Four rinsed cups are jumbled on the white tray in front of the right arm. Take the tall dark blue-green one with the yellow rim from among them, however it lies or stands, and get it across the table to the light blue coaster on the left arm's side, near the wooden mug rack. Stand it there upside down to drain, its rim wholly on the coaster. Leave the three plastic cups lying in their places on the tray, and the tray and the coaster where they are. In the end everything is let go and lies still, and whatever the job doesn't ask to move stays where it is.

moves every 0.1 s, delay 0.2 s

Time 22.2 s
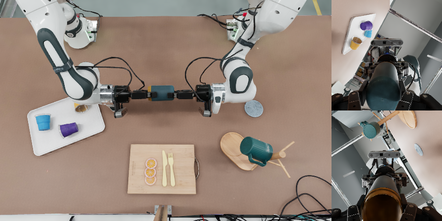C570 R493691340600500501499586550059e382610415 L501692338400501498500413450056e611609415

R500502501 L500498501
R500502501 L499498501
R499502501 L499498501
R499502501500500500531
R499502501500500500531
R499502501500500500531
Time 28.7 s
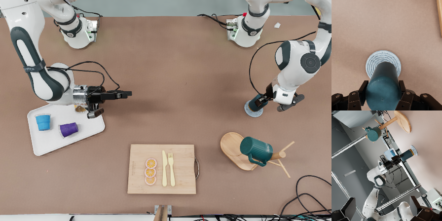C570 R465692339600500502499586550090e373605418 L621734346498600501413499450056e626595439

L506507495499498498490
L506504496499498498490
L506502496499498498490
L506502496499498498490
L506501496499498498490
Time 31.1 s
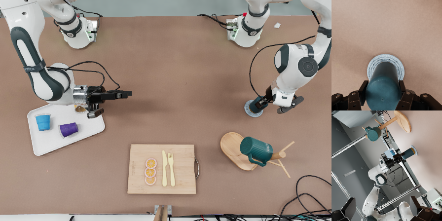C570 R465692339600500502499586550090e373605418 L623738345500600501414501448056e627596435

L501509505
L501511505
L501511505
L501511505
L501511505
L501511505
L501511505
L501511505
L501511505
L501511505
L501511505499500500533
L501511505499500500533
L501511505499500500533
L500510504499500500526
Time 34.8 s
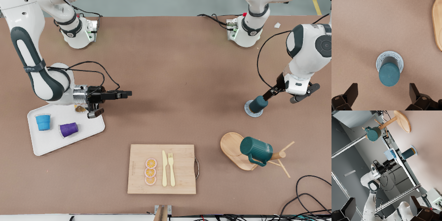C570 R465692339600500502499586550090e373605418 L625715347502600499415501448089e626591452

L494502498
L494502497
L495502496
L497503496
L499503496
L500503497
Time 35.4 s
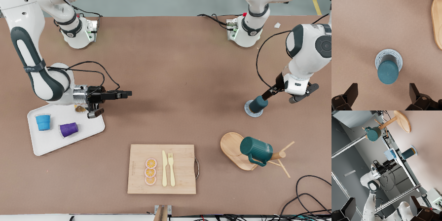C570 R465692339600500502499586550090e373605418 L623715347500600500415500448089e626591452

L500502498
hold
hold
L501498501
L501498501
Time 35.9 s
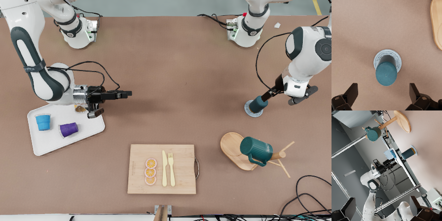C570 R465692339600500502499586550090e373605418 L623716346500600501414500449089e626592450

L501498501
L501499502
L501499502
L501499502
L501499502
L501499502
L501499502
L501499502
L501499502
L500499502
L500499502
L500499502
L500499502
L500499502
L500499502
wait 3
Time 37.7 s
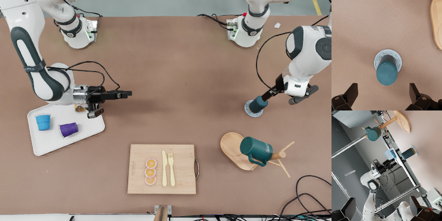C570 R465692339600500502499586550090e373605418 L623716346500600500414500449089e626592451

done
